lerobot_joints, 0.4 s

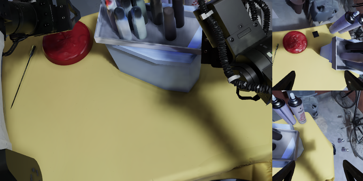R joints 21 77 77 -57 29 32, 332 -189 255, 62 -29 -73, -35 -93 7, 93. L joints -2 115 122 -67 23 2, 480 151 251, 45 -40 -80, -25 -92 31, 93. Camera -7 0 860, 43 3 -90, -19 -97 -13
{"right_j1.pos": 21.1, "right_j2.pos": 77.0, "right_j3.pos": 77.1, "right_j4.pos": -57.4, "right_j5.pos": 29.4, "right_j6.pos": 31.7, "right_grip.pos": 99, "left_j1.pos": -1.7, "left_j2.pos": 115.0, "left_j3.pos": 122.1, "left_j4.pos": -67.2, "left_j5.pos": 22.7, "left_j6.pos": 2.0, "left_grip.pos": 98}

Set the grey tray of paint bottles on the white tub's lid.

{"right_j1.pos": 21.0, "right_j2.pos": 76.1, "right_j3.pos": 77.0, "right_j4.pos": -56.7, "right_j5.pos": 26.8, "right_j6.pos": 30.4, "right_grip.pos": 99, "left_j1.pos": -0.9, "left_j2.pos": 114.9, "left_j3.pos": 123.9, "left_j4.pos": -68.7, "left_j5.pos": 24.2, "left_j6.pos": 3.4, "left_grip.pos": 100}
